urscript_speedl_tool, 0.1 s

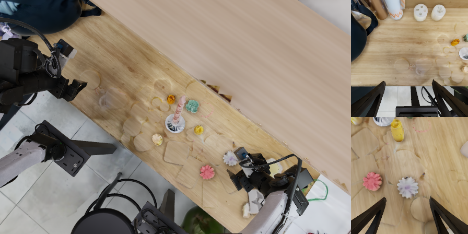R 221 813 -49, -33 86 39, 79 2 61, 84. L -315 674 224, 31 86 40, 79 0 -61, 91. Camera 868, 0 99 14, 100 0 0

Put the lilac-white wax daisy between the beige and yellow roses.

speedl(in_tool([0.000, 0.000, 0.000, -0.02, 0.00, 0.04]), a=5) # right
rq_move(19) # right
speedl(in_tool([0.000, 0.000, 0.000, 0.00, 0.00, 0.00]), a=5) # left
rq_move(0) # left
